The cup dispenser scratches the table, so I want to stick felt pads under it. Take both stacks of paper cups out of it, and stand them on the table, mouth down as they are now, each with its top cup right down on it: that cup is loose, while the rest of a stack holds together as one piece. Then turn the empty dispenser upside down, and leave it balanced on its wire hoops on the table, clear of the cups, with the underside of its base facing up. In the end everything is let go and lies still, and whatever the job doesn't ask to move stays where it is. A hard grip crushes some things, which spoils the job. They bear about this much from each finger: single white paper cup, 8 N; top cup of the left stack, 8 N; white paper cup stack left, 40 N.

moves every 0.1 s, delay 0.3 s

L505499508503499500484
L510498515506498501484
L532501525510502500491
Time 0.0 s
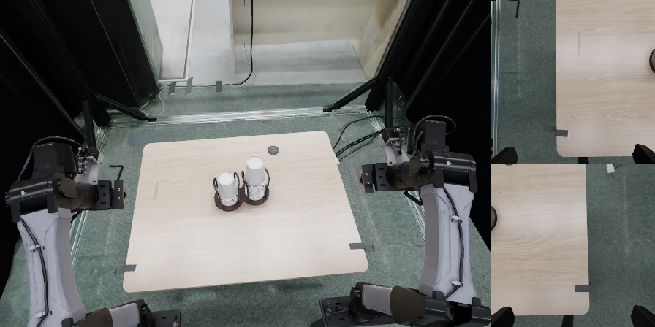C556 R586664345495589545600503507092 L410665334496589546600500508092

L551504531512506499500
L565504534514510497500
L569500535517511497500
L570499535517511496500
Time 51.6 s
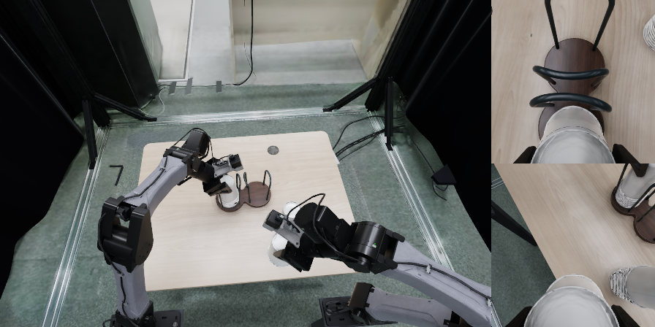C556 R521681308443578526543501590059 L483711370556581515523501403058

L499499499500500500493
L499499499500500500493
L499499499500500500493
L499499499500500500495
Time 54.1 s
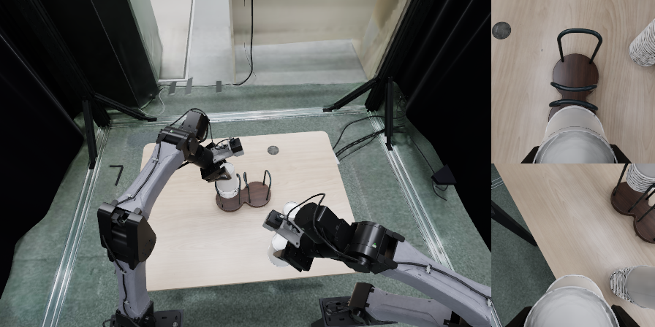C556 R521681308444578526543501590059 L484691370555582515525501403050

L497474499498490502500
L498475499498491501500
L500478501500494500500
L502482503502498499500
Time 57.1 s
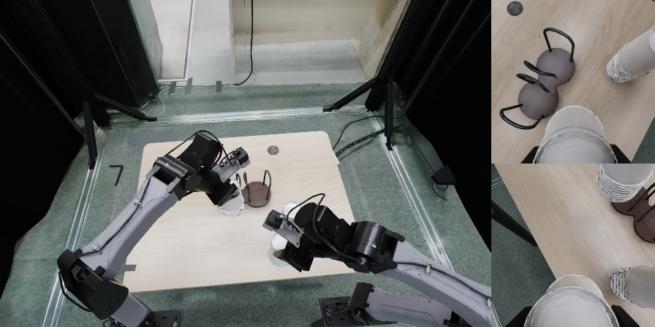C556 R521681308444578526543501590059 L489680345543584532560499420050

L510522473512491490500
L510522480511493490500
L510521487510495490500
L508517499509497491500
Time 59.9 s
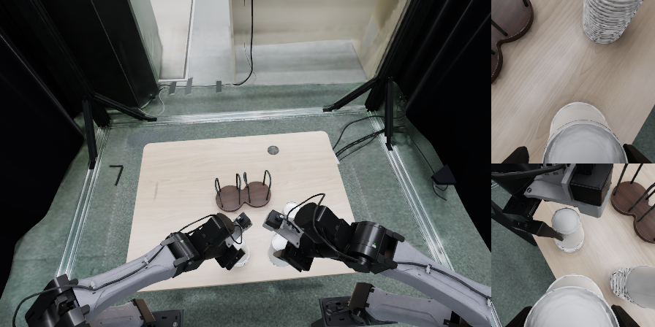C556 R521681308444578526543501590059 L490712319543582537564502423074

R491496507502503502500 L493496537494526509500
R484497508501503502500 L495512547491530512500
R477496507 L496518549490532512500
R478495505501500502500 L496515547489532510500
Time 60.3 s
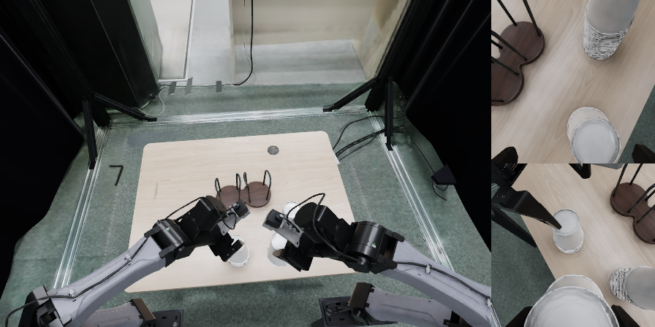C556 R520681308443578527543501590059 L488698326546581537557505418091

R482491503502499502500 L495513546488531509500
R489486502503499503500 L496512545488529508500
R493484501503500504500 L495513542487526507500
R495485502503500504500 L496513532489519505500
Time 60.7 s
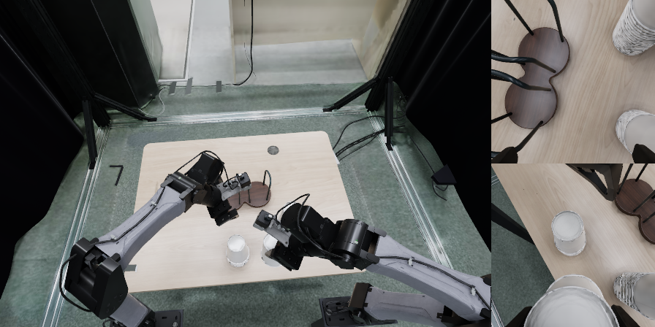C556 R516685309446580525543501590059 L486701349542587524538507408091

R495485502503500504500 L497511523491512503500
R495485502503500504500 L497511502490507502500
R495485503503500504500 L497511491490505501500
R495485503503500504500 L495513485489504501500
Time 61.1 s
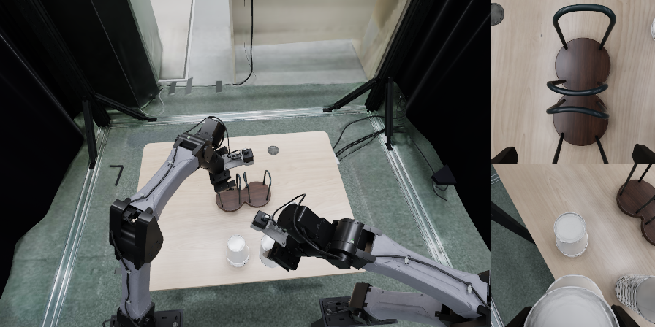C556 R515685309446581524543501590059 L486701372540590518521511403091

R496487502502500503500 L496513485489504500500
R497492501 L496513486489503500500
R499497500 L497513487489503500500
L497512489490502500500
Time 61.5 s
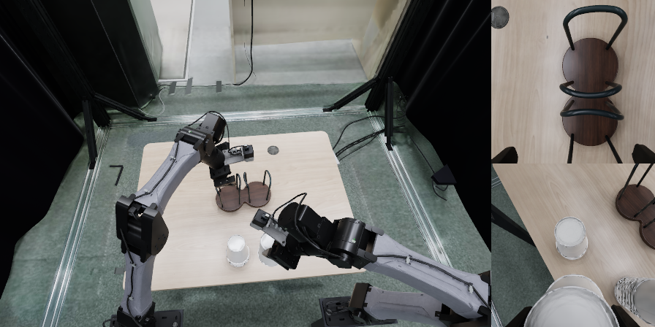C556 R514683309444579525543501590059 L486701375540590518518511402091

L497509491493502500500
L498503492495501500500
L499499495
L500499498
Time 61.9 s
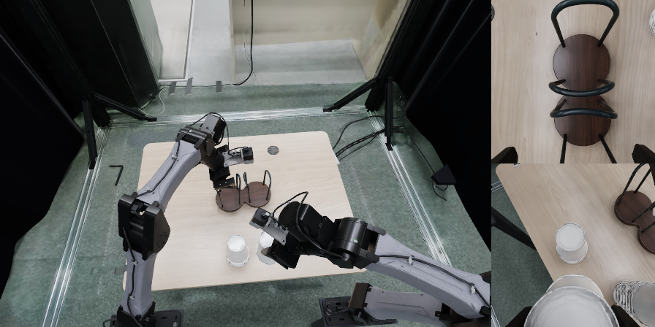C556 R513681309443578526542501591059 L486704373540591511516505401091

hold
hold
hold
hold
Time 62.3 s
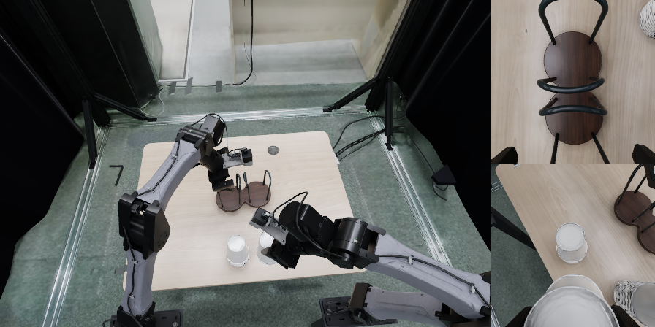C556 R513681309443578526542501591059 L486704371541591507515501401091

hold
hold
hold
hold
R492498504501500502500
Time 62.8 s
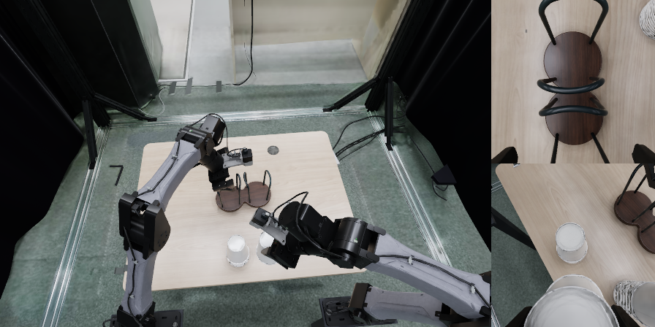C556 R513681309443578526543501590059 L486704371541591507515501401091

R484495508502500504500
R470494514503500505500
R460491519504500506500
R453491522504499507500
R451491524504499507500
R456494522504499507500
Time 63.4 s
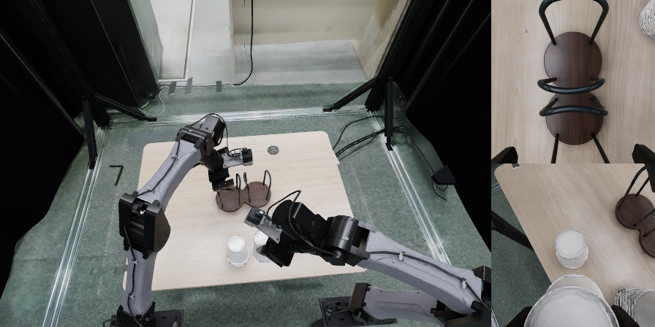C556 R508682311443578526542501591059 L486704371541591507515501401091

R460497519504499507500
R474505512503499505500
R483510507502499504500
R493513502501500502500
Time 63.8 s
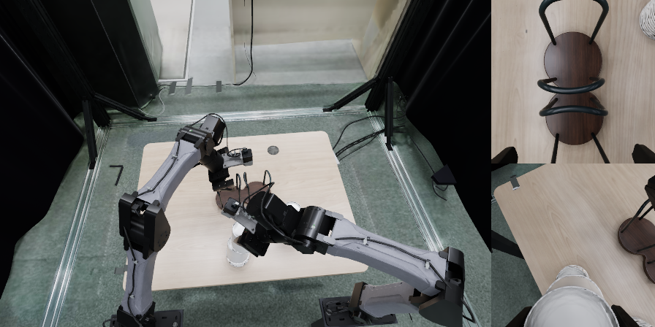C556 R495683317441576527542501591059 L486704371541591507515501401091

R500520499499500498500
R503520497499500497500
R503515498
R502512499
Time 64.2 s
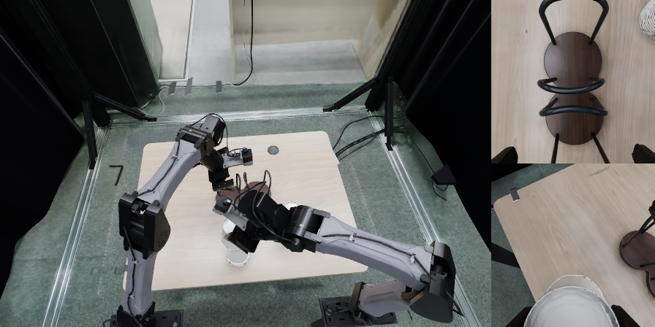C556 R489684319438573528542501591059 L486704371541591507515501401091

R502510499
R502510499
R502510499
R502508499
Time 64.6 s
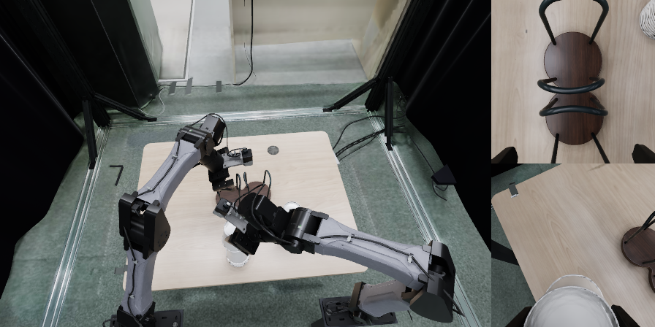C556 R490686319439574528542500591059 L486704371541591507515501401091

R501503500
hold
hold
hold
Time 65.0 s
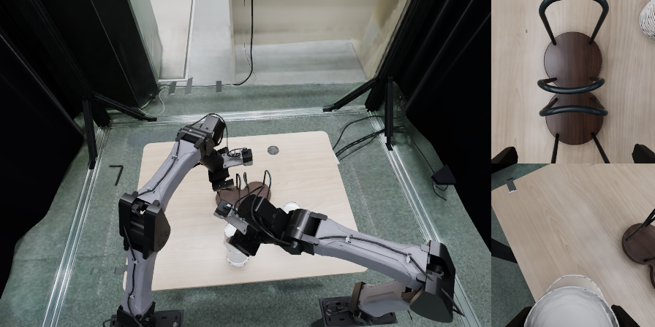C556 R490689319440575528542500591059 L486704371541591507515501401091

R498500501500499501500 L502503505502499500500
R496500502501499502500 L505506509504498499500
R495505503501499503500 L509516509504497499500
R495510503501499503500 L513526508503497498500
R495517503 L514531504
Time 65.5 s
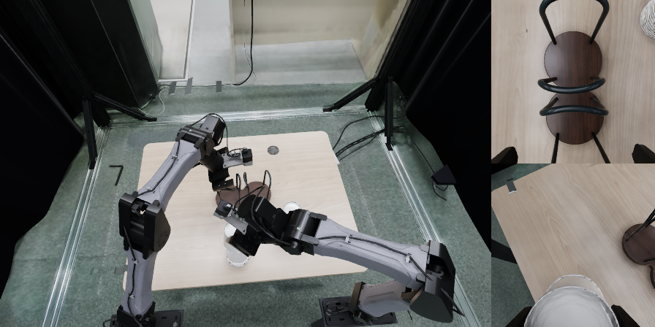C556 R490689319439574528542500591059 L486704372540591508515502401091

R494520503501499503500 L516529504501499499500
R494525503501499503500 L518526502
R494529503501499503500 L518526499501501499500
R494530503 L513523495499502500500
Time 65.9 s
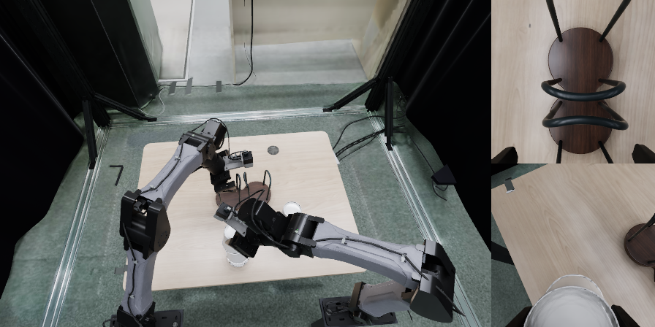C556 R490693319438573528542500591059 L486711374540591510518503402091

R494529504501499502500 L510519495
R495523503501499502500 L507513495499501500500
R495519503500499501500 L505509494
R497513502 L506507494
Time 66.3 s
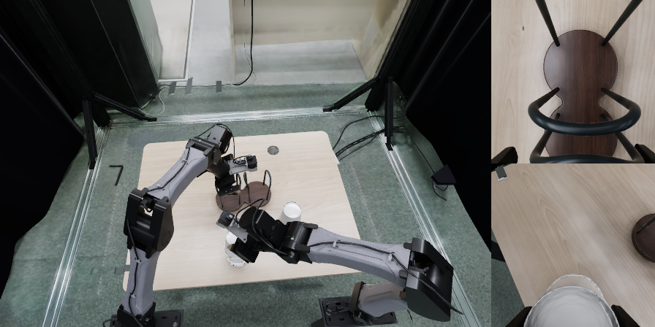C556 R490704319439574528542500591059 L489717374540591510517503402091

R498511501500499500500 L506507494
R500508500499499499500 L506506494
R500505501 L506506495
R500504501499499499516 L506505495499501500460
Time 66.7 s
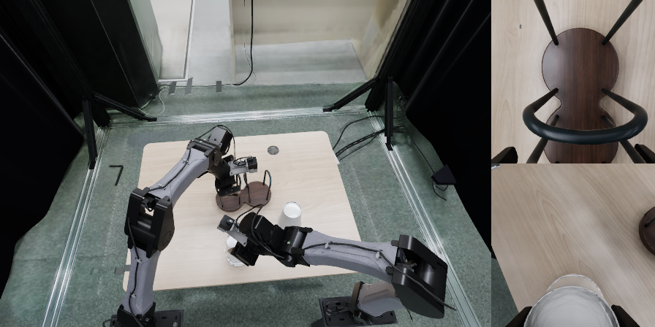C556 R490711319439574528542500591059 L489718374540591509517502402091

R500503501499499499516 L505504496499501500460
R500503501499499499510 L503502498500501500460
R500503500 L502502499500500500460
R500502500 L502502499500500500460
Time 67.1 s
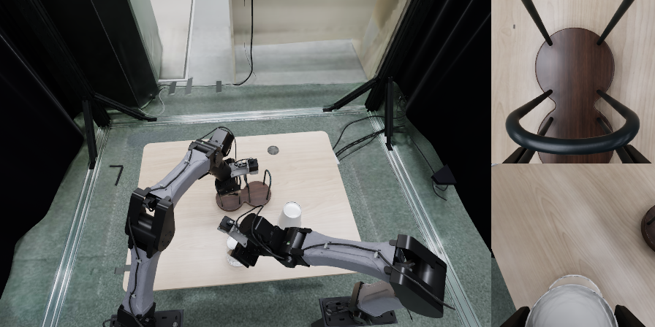C556 R490712319439574528542500591070 L490719373540591508517502401072

L502502499500500500460
L501502499
L501502499
L501502499
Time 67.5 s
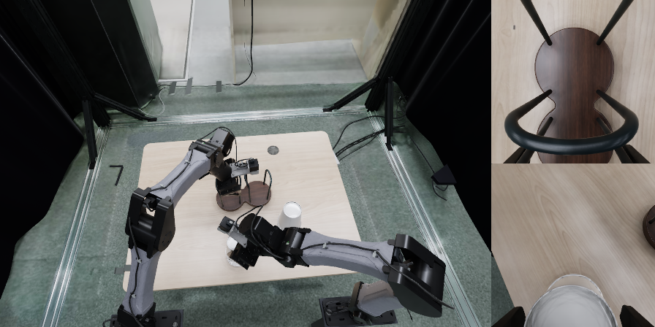C556 R490713319440575528542500591075 L490719373540591508517502401072

L501501499
L501502499
L502502499
L501502499
L501501499
R506498497499500497500 L500496494497500500490
R512496494497500494500 L499491489494499501490
R515480491496500494500 L504477496496496497490
R516462489495501496500 L509462504498493493490
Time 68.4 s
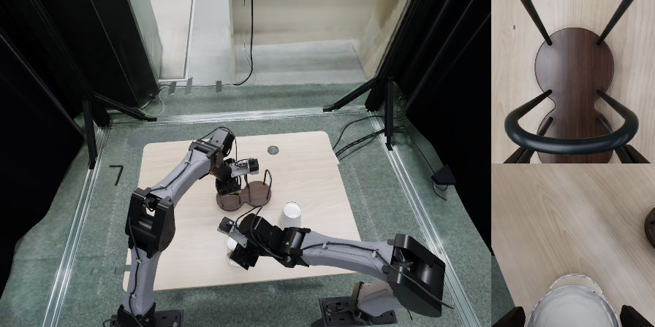C556 R490713318440575527541500591075 L490719373540591508517502401072

R514443490495502502500 L512457515498486486490
R513433491495503506500 L515454526499479479490
R513434499490509514516 L516456532499474473490
R513438508485513520516 L517455538500471469490
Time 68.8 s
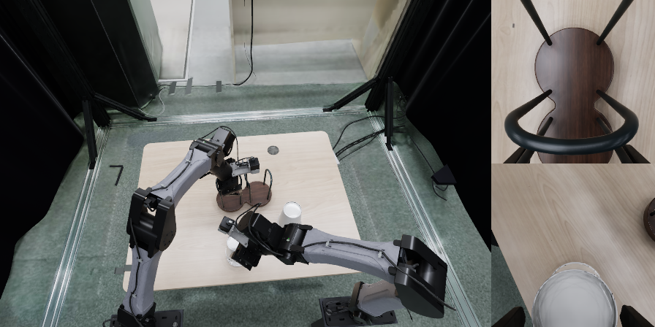C556 R492708317444579524541501591075 L491718372540592507521499402072

R517445516480518525509 L513455540500470467490
R517445519477520529500 L512449539500471466490
R517444519477519531500 L511447535499473465490
R515440519477518533500 L512445532498476463490
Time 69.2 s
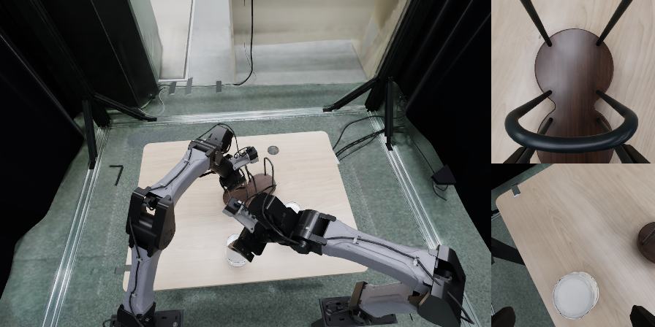C556 R494689320435572524547514587091 L494717378549586513544489411072

R515439521479516536500 L512441527497478461490
R514439524480514538500 L511437524497480460490
R516441526482512539500 L510433520496482459490
R516445526483509540500 L508429518496484459490
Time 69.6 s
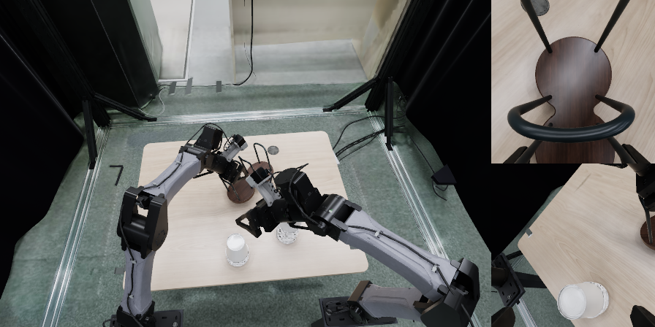C556 R501678330425561525558545568091 L493715385560576526566472431072

R519456526484505539500 L505424513496487459490
R522466526484502539500 L503418510496489458490
R525482528485497537500 L499411505497491457490
R526494530485493535500 L494402504499492457490
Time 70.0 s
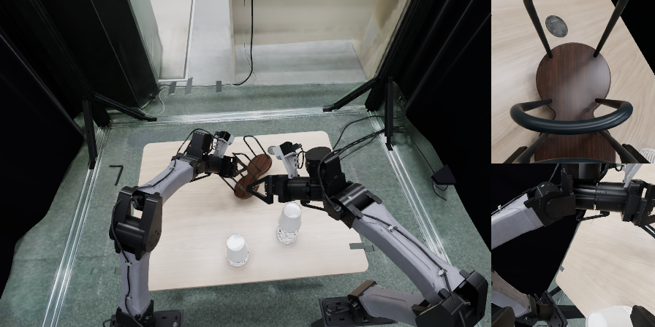C556 R508665342413539530549575545091 L492715389570562535571446455072

R526514534485489529500 L491394501501495457490
R528525533485487525500 L490387499503497457490
R523531533487488520500 L488383491504500457490
R520534532488490516500 L485385482503503458490
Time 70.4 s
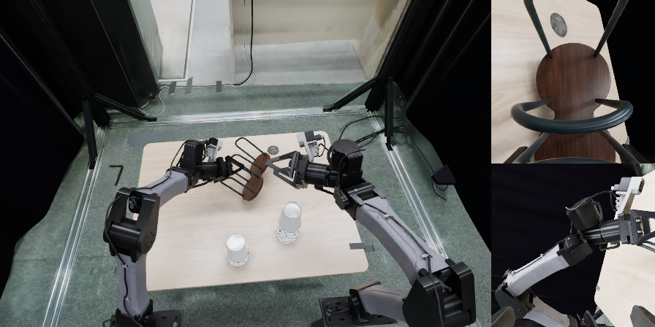C556 R518665356406515531523594524091 L490715387579549537557420484072

R502524525492494511500 L483392475503505462490
R488512521496498507500 L481399471504507465490
R477495514501500504500 L484409477509506473490
R469488512504500502500 L486419484513504480490
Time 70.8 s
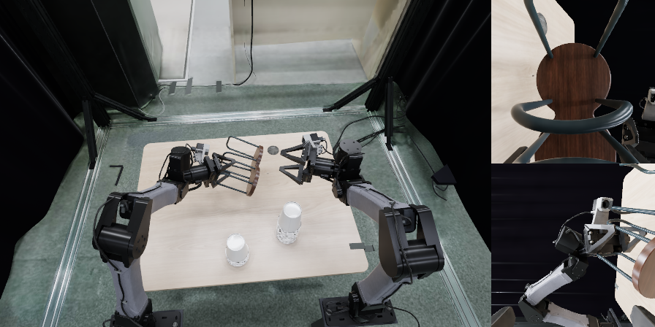C556 R526681372403503524504600502091 L485706383587528541528404506072

R473489506504500501500 L491428492518503487490
R480493504502500501500 L492435497521502492490
R490495504 L493437499522502495490
R495496505 L493439500523501496490
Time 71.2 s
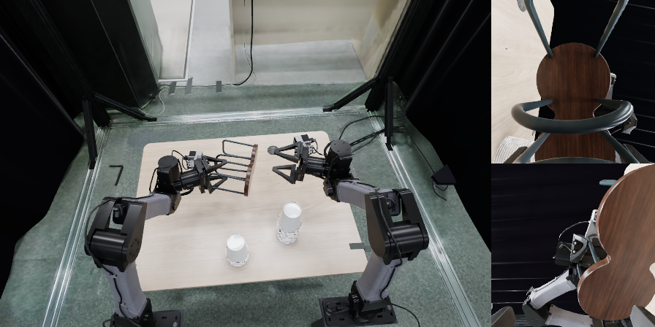C556 R520684375402501520501600499091 L482700377591514539506402520072

R497495506 L493440500522501496490
R497496505 L493440500522501496490
R497496505 L493440500522501496490
R497496505 L493440500522501496490
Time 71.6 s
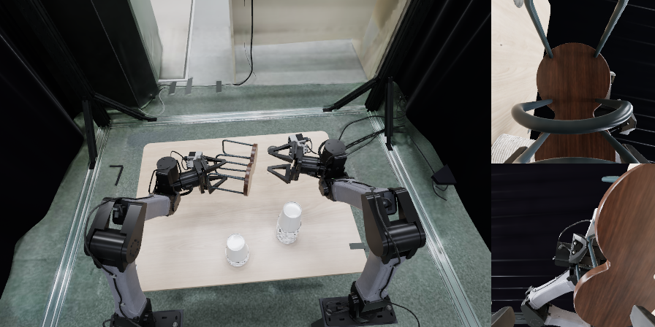C556 R517684375402501519501600500091 L481699377591512539505402520072

R497496504 L494443500521501496490
R498497502 L498452500519501496490
R499498501 L501466500514501497490
L502481502509501498490
L501491503504500499490
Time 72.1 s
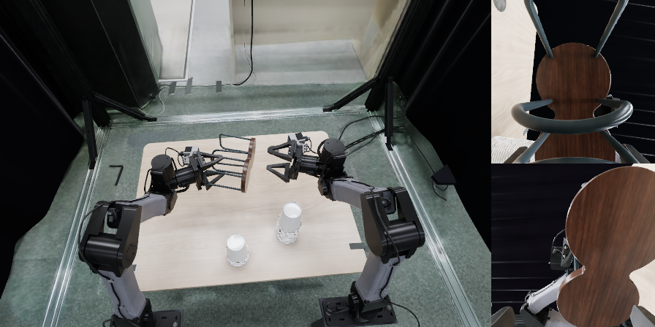C556 R516683376402500520500600500091 L480691377592507539503401511072

L500498503
L500501503
L500503503
L500503503
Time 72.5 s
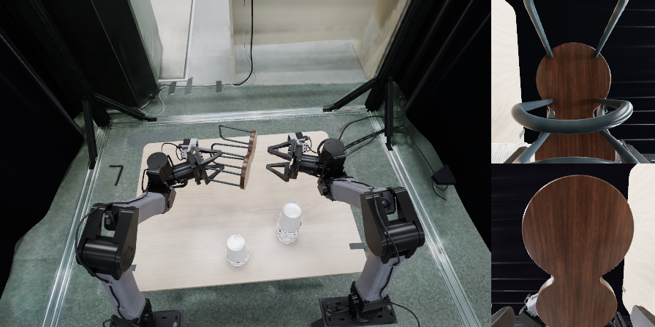C556 R516683376402500521500600501091 L480684376593501538501400500072

L500503503
L500503502
L500504502
L500504502
L500504502
L500504502
L500504502
L500504502
L500504502
L500504501
L500503501
L500504501
L500503500
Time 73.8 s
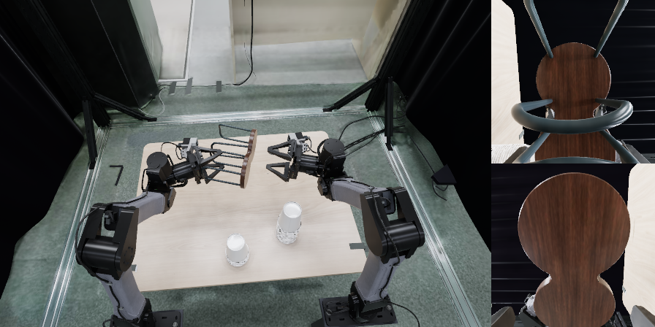C556 R516683376402500521500600501091 L480683376592501538501400499072

L500503500
R500500503499504500500 L500504500497500501490
R500499507498509500500 L500504500495500501490
R497492504498515499500 L500498500496500501490
R495486500498519499500 L500490500497500501490
R492481493499517500500 L500482499
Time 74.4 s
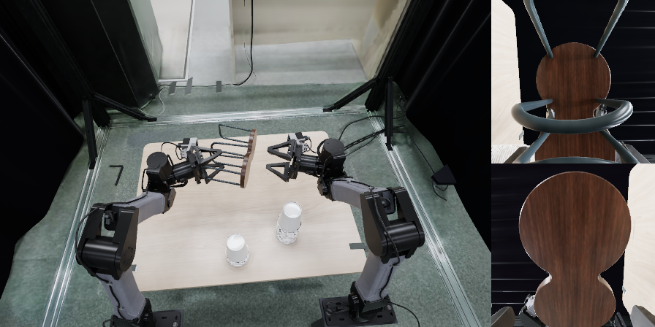C556 R516683376402500522500600501091 L480684377592501538501400501072

R491478492500515500500 L500475498
R489485498499510500500 L499473495504500499490
R488495502497507500500 L499470494506501499490
R487500506496505500500 L500471493508501499490
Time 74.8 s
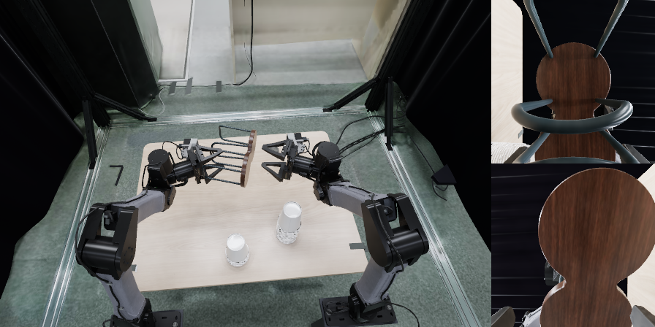C556 R511679376406500534500600502091 L480685378592505539502400507072

R486498509497504500500 L500474493507501499490
R485497512498503500500 L500477492507501499490
R485500512497502500500 L499478493506501499490
R489502509497501500500 L499478493506501499490
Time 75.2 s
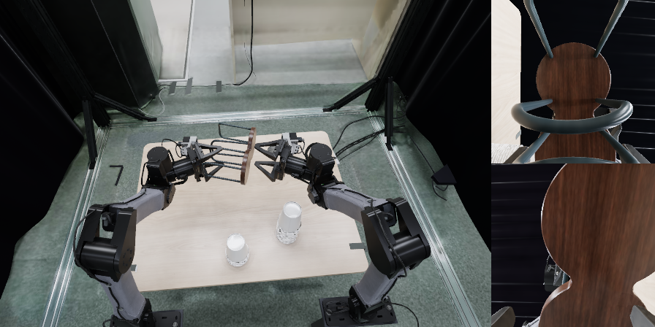C556 R506676375407499538500600503091 L480682379592505539502400507072

R490502504 L500478491506502499490
R492502501 L503480489506504499490
R493503499497499500500 L504485490505504499490
R494504498497499500500 L505491491504505500490
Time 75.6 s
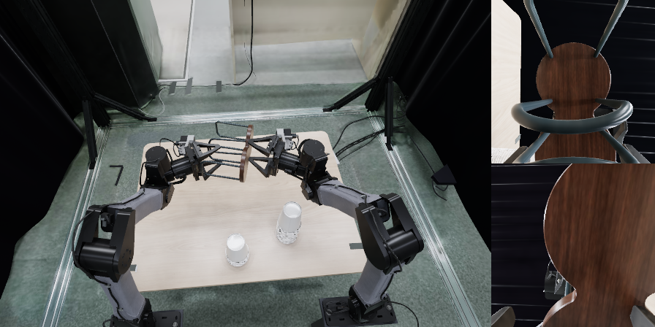C556 R502675378408498539500600504091 L478681380590504542502400506072

R494505498497499500500 L506493491503505500490
R494505498497499500500 L505493492503504500490
R494505498497498500500 L505493492503504500490
R494505498497498500460 L505495492502504500490
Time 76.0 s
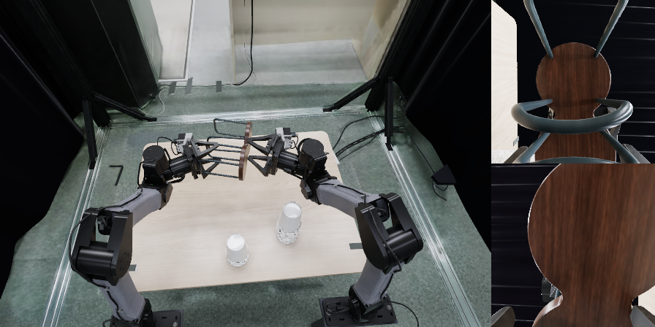C556 R501674378408498539500600505091 L478679379590503543502400504072

R495504498497498500460 L505496493502504500490
R496500497499499500460 L506499494501504500490
R496498496500499500460 L506502494500504500490
R496499496500499500460 L506502495500504500490
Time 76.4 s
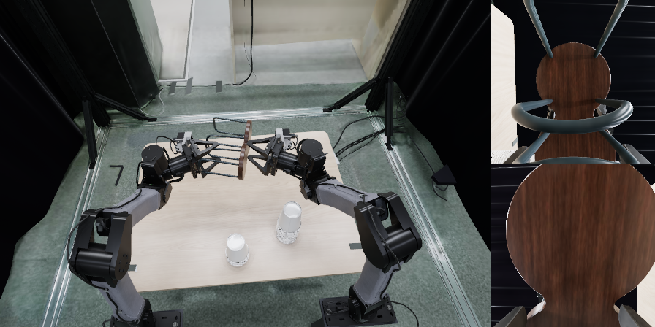C556 R501676379408499540500600503062 L477677379590502543502400502072

R497499496500499500476 L506502495500504500490
R497500496500498499495 L507502495500503500490
R497500496 L507502495500503500490
R497500496 L507502495500503500490
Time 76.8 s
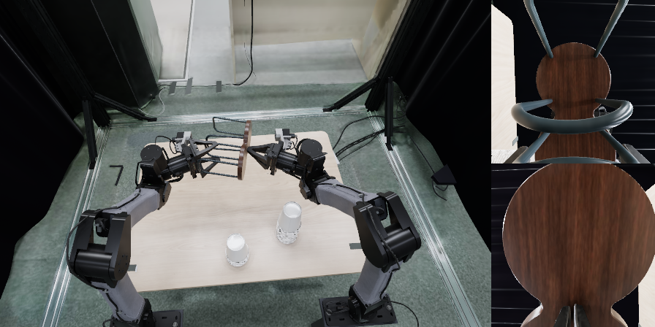C556 R501675379408499540500600502003 L477676379590502543502400502072

R497500496 L507502495500503500490
R497500496 L507502495500503500490
R497500496 L507502495500503500490
R497500496 L507502495500503500490
R497500496 L507502495500503500490
R497500496 L507502495500503500490
R497500496 L507502495500503500490
R497500496 L507502495500503500490
R497500496 L507502495500503500490
R499499494 L506502495500503500490
R501498491501496500500 L507502495500503500490
R505499489500496500540 L507502495500503500490
R508499488500497499540 L507502495500503500490
R510498487501497500540 L506503496500503500490
R511494488502497500540 L506507497498503500490
R513491488503498501540 L505507497498502501490
